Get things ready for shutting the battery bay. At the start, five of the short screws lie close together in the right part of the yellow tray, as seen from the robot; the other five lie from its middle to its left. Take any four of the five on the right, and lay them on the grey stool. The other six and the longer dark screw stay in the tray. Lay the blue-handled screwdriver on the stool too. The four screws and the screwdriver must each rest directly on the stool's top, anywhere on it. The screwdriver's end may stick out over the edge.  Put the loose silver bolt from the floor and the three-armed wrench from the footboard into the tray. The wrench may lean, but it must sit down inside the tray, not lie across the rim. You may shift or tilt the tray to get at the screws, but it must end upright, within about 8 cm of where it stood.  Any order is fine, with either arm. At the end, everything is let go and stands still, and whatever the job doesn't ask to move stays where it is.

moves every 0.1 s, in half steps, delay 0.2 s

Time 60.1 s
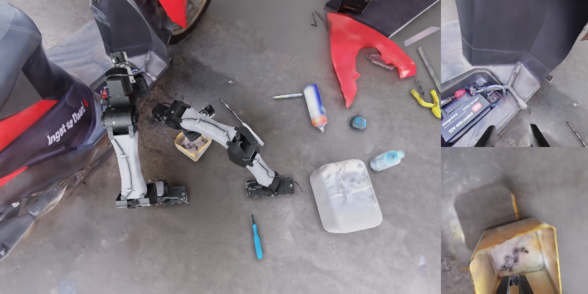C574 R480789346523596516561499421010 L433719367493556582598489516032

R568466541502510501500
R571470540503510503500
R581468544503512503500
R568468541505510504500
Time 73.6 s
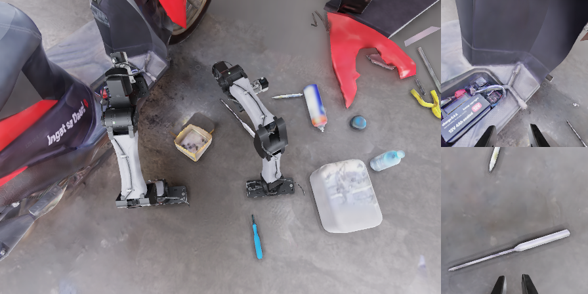C574 R527782370541591511544491411017 L433719367493556582598489516032

R410500512519490503500
R423500513516492503500
R425500507516494503500
R428500498514494502500
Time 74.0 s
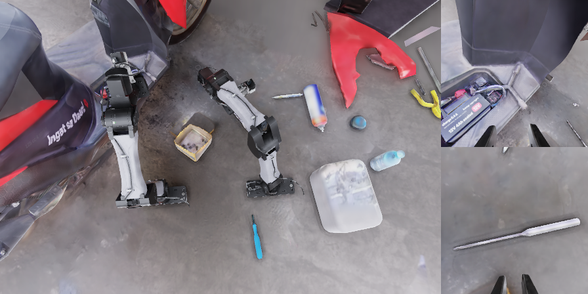C574 R516784368540590516551493414017 L433719367493556582598489516032

R416500490516490500500
R430498492513492501500
R435498483513492501500
R439496479511492502500
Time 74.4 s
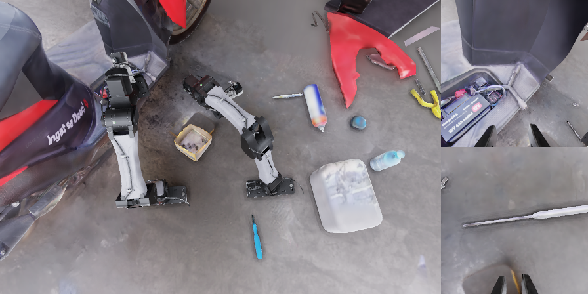C574 R504786365539590522557495418017 L433719367493556582598489516032

R429496472511490502500
R437496477511492502500
R443498471510492501500
R445498466510492501500
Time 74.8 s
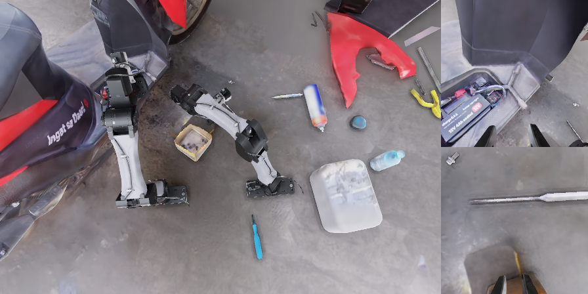C574 R494786360536589527563498422017 L433719367493556582598489516032

R436498458510490501500
R445498466510492501500
R456502459508492499500
R464504459508494499500
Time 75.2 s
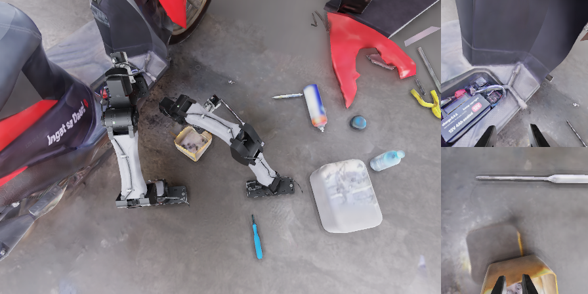C574 R485787352533589531569500427017 L433719367493556582598489516032

R466506454507492498500
R467508453507492498500
R481510470505496497500
R490514478504500493500
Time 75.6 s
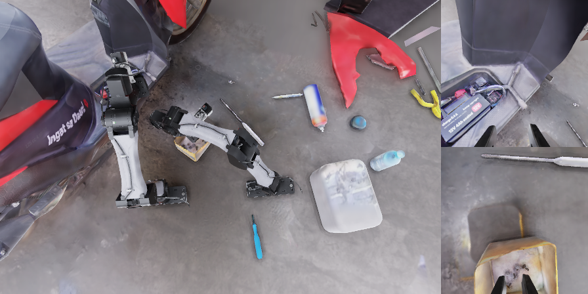C574 R479788344530589535573502432017 L433719367493556582598489516032

R493518483502500491500
R494518482502500489500
R496514480502498489500
R499510483504498490500
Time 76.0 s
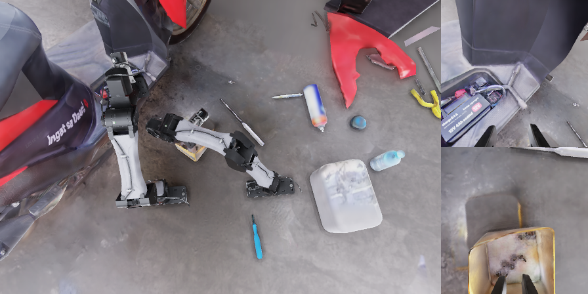C574 R477790341531589535574501433017 L433719367493556582598489516032

R502506486504498490500
R505506485502498489500
R505510485501498487500
R508508488501500487500
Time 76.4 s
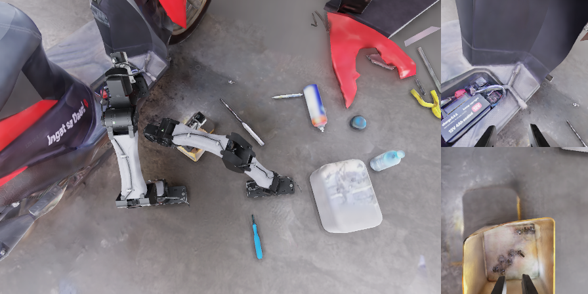C574 R475792339531588536575500434017 L433719367493556582598489516032

R509504492502500489500
R512498495502502491500
R512496495502502491500
R512496495502502491500
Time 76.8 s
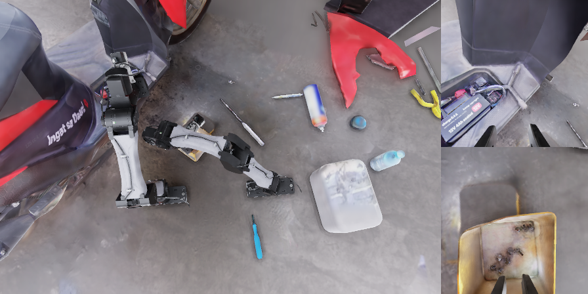C574 R474793338532588535576499435017 L433719367493556582598489516032

R512496495502500491500
R514496496501500490500
R513496498501500490500
R515496497499500492500
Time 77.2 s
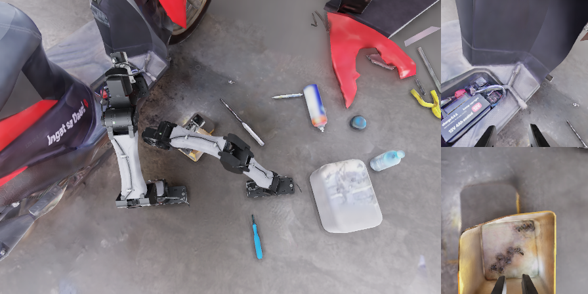C574 R474793337532587536575500434017 L433719367493556582598489516032

R515492497499500492500
R514488496498500493500
R515490495498500493500
R517492493497500492500
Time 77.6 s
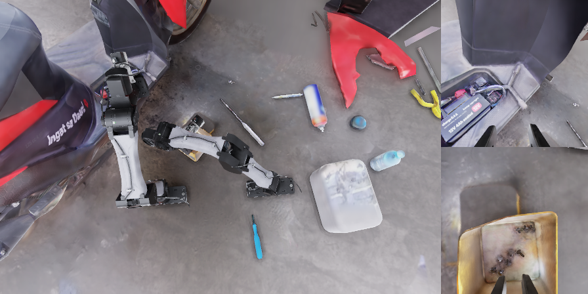C574 R474794338533587537575500434017 L433719367493556582598489516032

R519494493496500489500
R519494493495500490500
R521494494496500489500
R522496493496500489500
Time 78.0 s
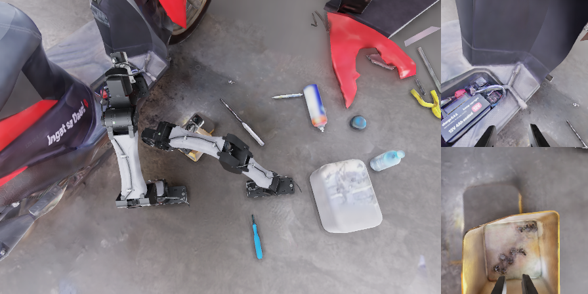C574 R473793338532587538575501434017 L433719367493556582598489516032

R522496493496500489500
R522498493496500489500
R522496493496500489500
R522496493496500489500
R522496493496500489500
R522496493496500489500
R522496493496500489500
R522496493496500489500
R522496493496500489500
R531512503493504486500
R541528514492508485500
R547544522490512484500
R547550528489514485500
R536546529489514491500
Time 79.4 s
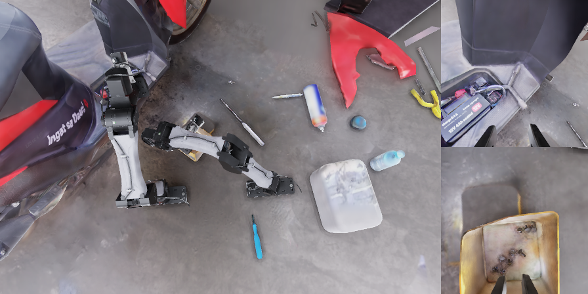C574 R476795338536586536574497433017 L433719367493556582598489516032

R521542521490510496500
R509538514492508501500
R503538508493506502500
R498534509493504505500
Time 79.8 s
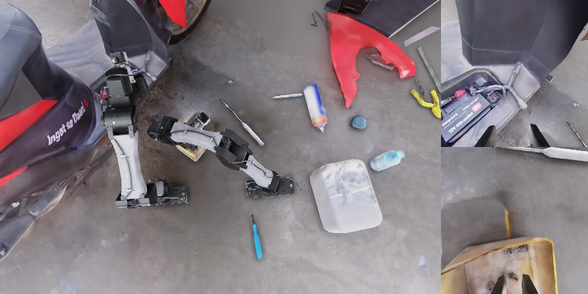C574 R482800342544584531569490429017 L433719367493556582598489516032

R495534509495504506500
R492534509493504508500
R489538509495502509500
R489542509495502509500
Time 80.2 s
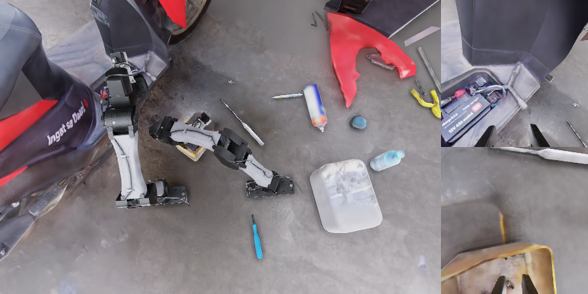C574 R483802342547583530569487428017 L433719367493556582598489516032

R486538509496502510500
R480534511497502513500
R475528513497502516500
R475526513498502517500
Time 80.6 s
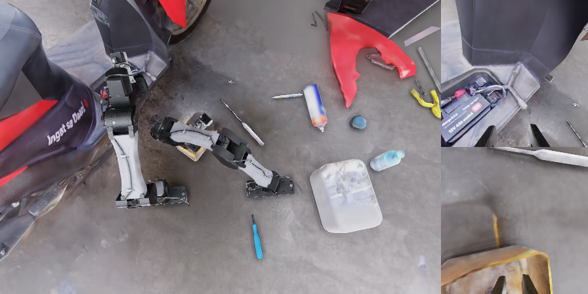C574 R485804341550582528568484429017 L433719367493556582598489516032

R475526513498502517500
R475526513498502517500
R474524515500502518500
R468520515503502518500
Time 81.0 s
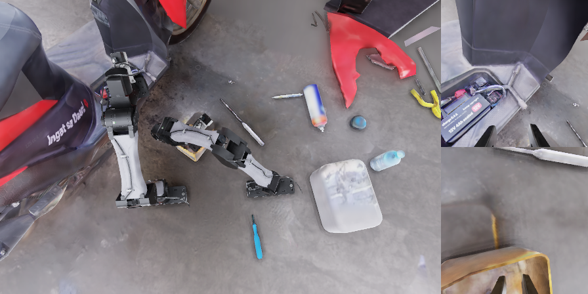C574 R486805341551582526568481429017 L433719367493556582598489516031

R465518512506500518500
R468512512507500517500
R472510510505500512500
R481506507505500510500
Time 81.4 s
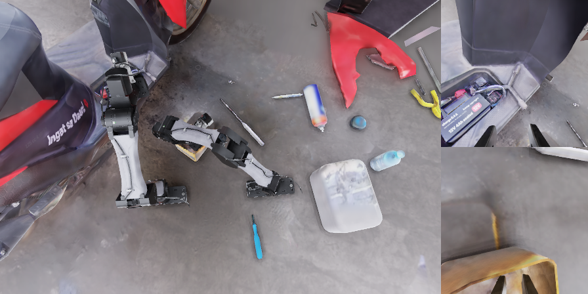C574 R484807342547584526568484428017 L433719367493556582598489516031

R488504505503500505500
R493502502
hold
hold
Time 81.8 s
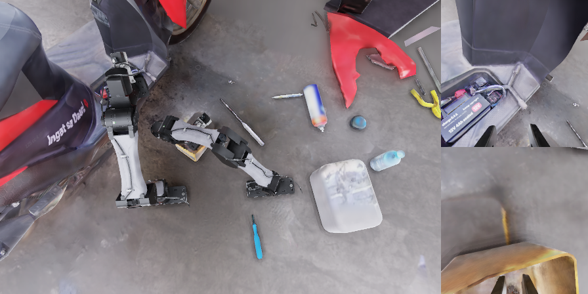C574 R482808343544586527568488428017 L433719367493556582598489516031

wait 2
R503502500
R504508501
R504512501
R504516501
R502516501
R500518503
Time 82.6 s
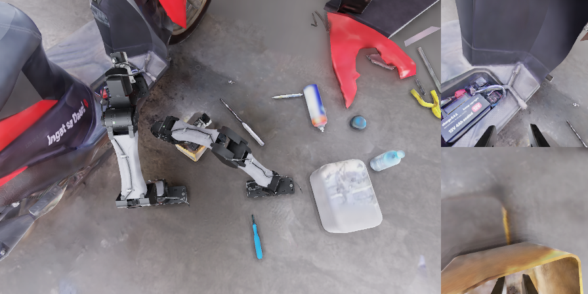C574 R482809343544586527568488428017 L433719367493556582598489516031

R502518504
R502518504
R503516503
R503516505
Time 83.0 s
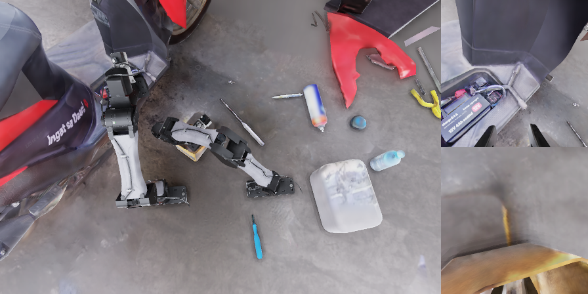C574 R482811343544586527568488428017 L433719367493556582598489516031

R503516505
R503518505
R503518505
R505518507
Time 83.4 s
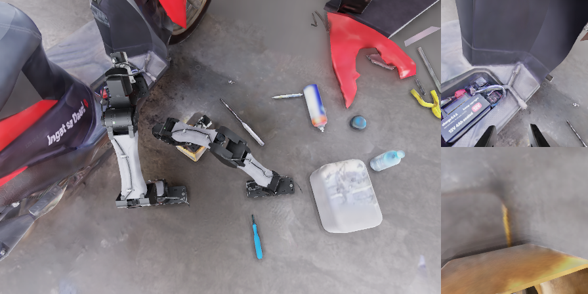C574 R482813343544586527568488428017 L433719367493556582598489516031

R505518507
R505518507
R505518507
R505518507
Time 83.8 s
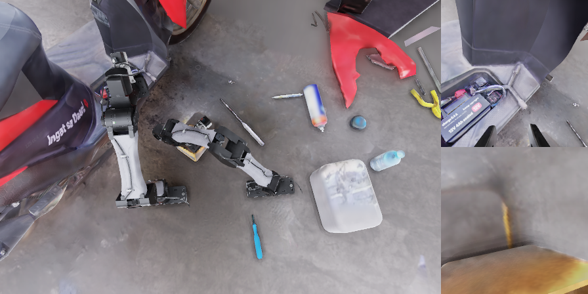C574 R482816343544586527568488428017 L433719367493556582598489516031

R505520507
R505522507
R505520507
R505516507
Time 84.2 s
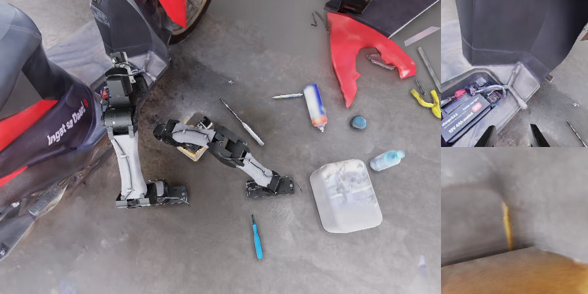C574 R482818343544586527568488428017 L433719367493556582598489516031

R505514507
R505514507
R508514507
R508514507
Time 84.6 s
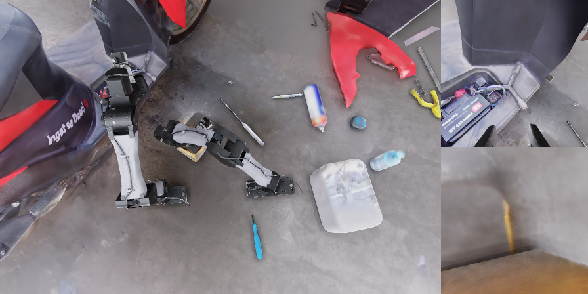C574 R482820343544586527568488428017 L433719367493556582598489516031

R508510507
R505506507
R505506507
R505506507
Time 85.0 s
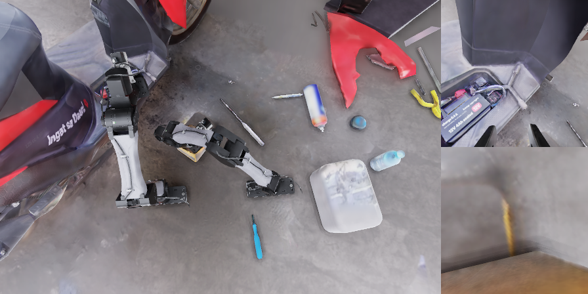C574 R482821343544586527568488428017 L433719367493556582598489516031

R505506507
R505506507
R505504507
R505504504
R503502503
R503502503
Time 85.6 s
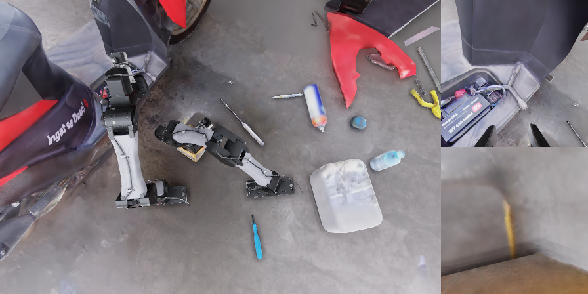C574 R482821344543586527568488428016 L433719367493556582598489516031

R503502503
R503502503
R503502503501500498495
R503502503501500498495
R504502501500500497495
R506500500500500497495
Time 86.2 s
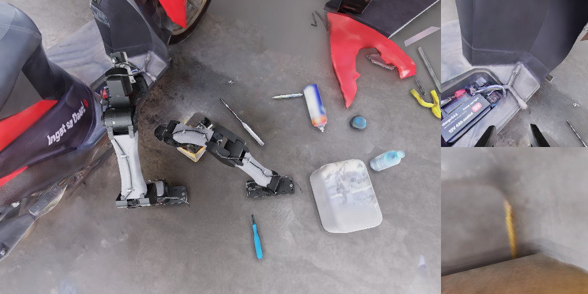C574 R482821344543586527569489428012 L433719367493556582598489516031

R507500498498500496495
R505500497498500496495
R505500497498500496495
R505500497498500496495
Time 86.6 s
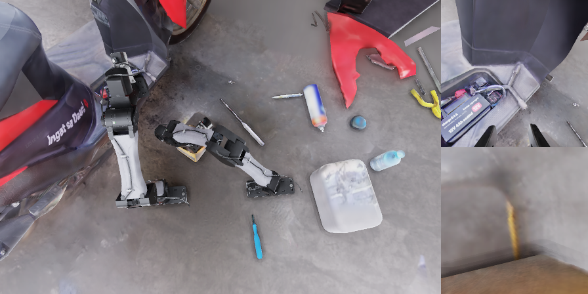C574 R482821345543586528568489428009 L433719367493556582598489516031

R505490497498500496508
R504480495
R502468494
R502458494
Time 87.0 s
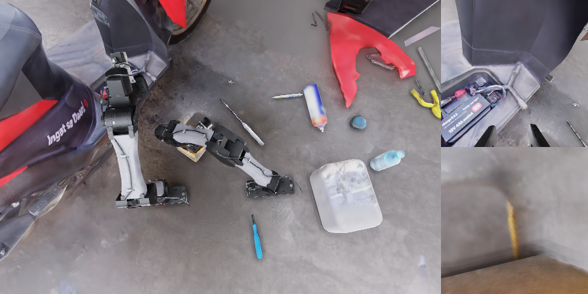C574 R482821345543586528568489428009 L433719367493556582598489516031

R501442493
R495428493
R492410491
R492396488502500501500
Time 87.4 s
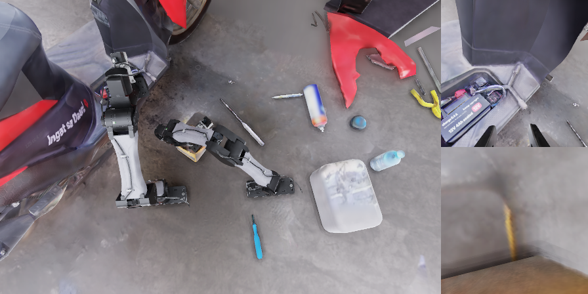C574 R482819345545585527568487428009 L433719367493556582598489516031

R491376486508500512500
R488360484514500520500
R486350485520500528500
R479342487525500532500
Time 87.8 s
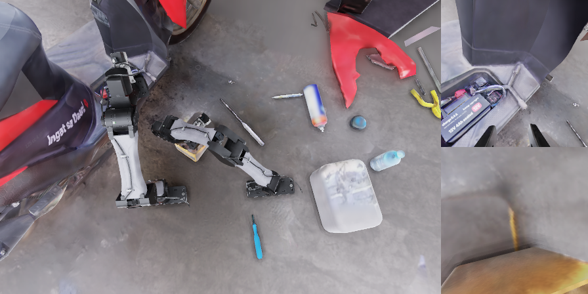C574 R481811345544586527568488428009 L433719367493556582598489516031

R483374486520498526500
R490410484514498517500
R497438485508500509500
R497444485508500509500
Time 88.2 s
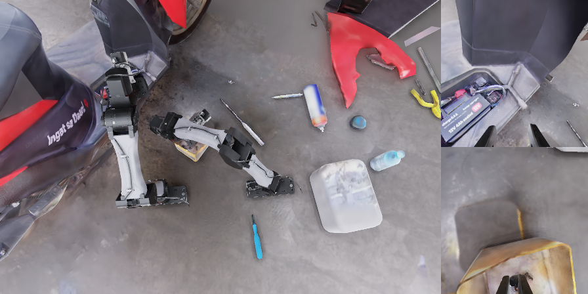C574 R479798346535587534568501427009 L433719367493556582598489516031

R497444485508500509500
R496446486508498509500
R495448488506498511500
R498458493505500510500
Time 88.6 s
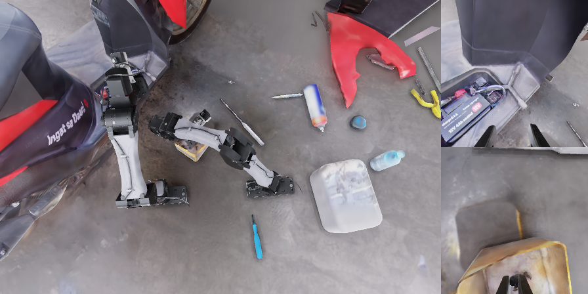C574 R479796345535587534568501427009 L433719367493556582598489516031

R500476497
hold
R500508500
R497510500
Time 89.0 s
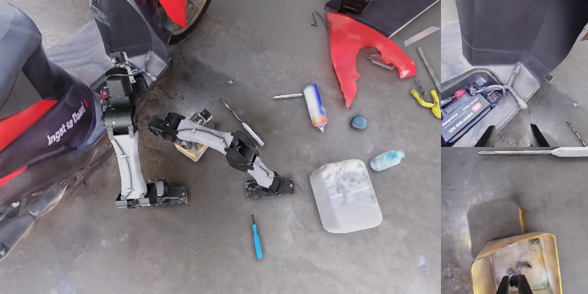C574 R479790344531588537568507427009 L433719367493556582598489516031

R497510500
R497510500
R497510500
R497508500
R497508500
R497508500
R497508500
R497508500
R497508500
R497508500
R499506502
hold
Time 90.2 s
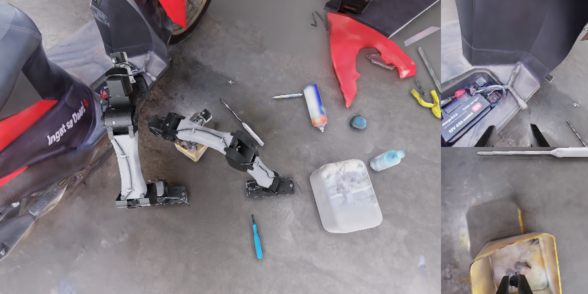C574 R479790344532588536568506427009 L433719367493556582598489516031

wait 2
R517488520500504503500
R535476539502508507500
R534476534502508507500
R549468548502512510500
R555456550502512513500
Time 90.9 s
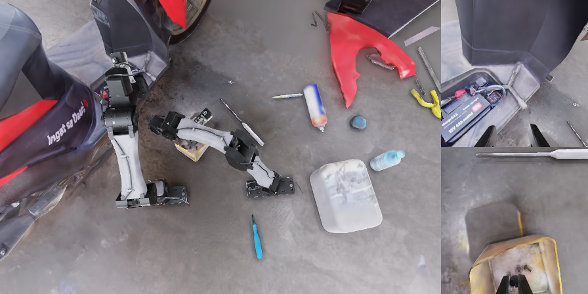C574 R482791347534587535566504425009 L433719367493556582598489516031

R566448558504514514500
R553452546502510513500
R555460540504508511500
R561466537502508510500
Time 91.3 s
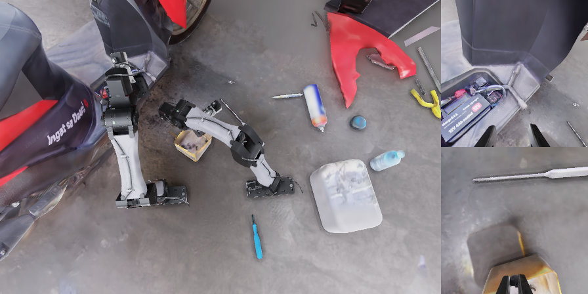C574 R491787355535588532559506419009 L433719367493556582598489516031

R572464542502512510500
R559464538502512513500
R561464534502510513500
R564468529502510513500
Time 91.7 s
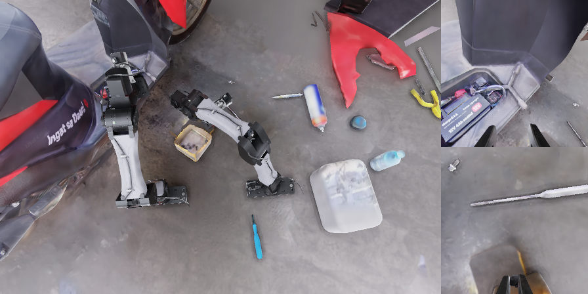C574 R500785362536588529553506415009 L433719367493556582598489516031

R574468530502512513500
R561468527505510512500
R563468523505510512500
R565470520505510512500
